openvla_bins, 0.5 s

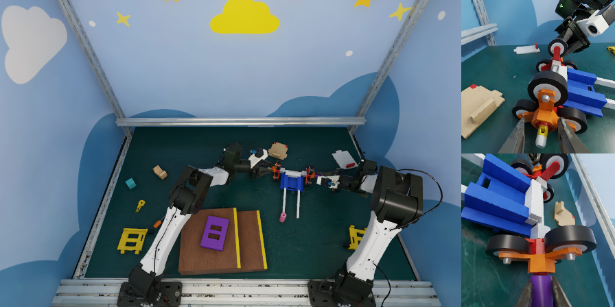R 375 96 1014, -71 -17 68, 13 -98 -12, 20. L 171 60 1034, 99 5 16, 6 79 -61, 33. Camera 892, -1 -63 -78

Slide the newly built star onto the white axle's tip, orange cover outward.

128 128 128 128 128 128 0 128 129 128 128 128 128 92
